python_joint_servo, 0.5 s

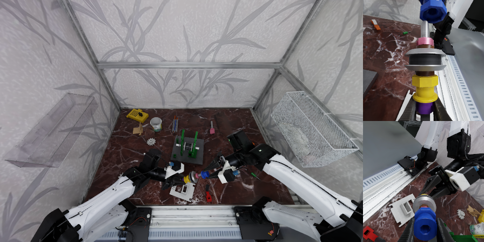R joints 31 68 54 -51 -64 -95, 129 -54 240, -28 87 -40, 73 46 51, 29. L joints -34 59 25 -8 56 24, 126 50 154, -12 -92 -38, -98 5 20, 22. Camera -51 61 800, 64 -1 -77, -1 -100 0
right.servo_j([0.534, 1.183, 0.940, -0.882, -1.112, -1.660])
right.gripper.move(0.029)
left.servo_j([-0.586, 1.037, 0.439, -0.134, 0.977, 0.418])
left.gripper.move(0.022)

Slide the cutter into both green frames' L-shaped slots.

right.servo_j([0.531, 1.191, 0.933, -0.873, -1.113, -1.656])
right.gripper.move(0.018)
left.servo_j([-0.589, 1.032, 0.438, -0.122, 0.970, 0.402])
left.gripper.move(0.011)
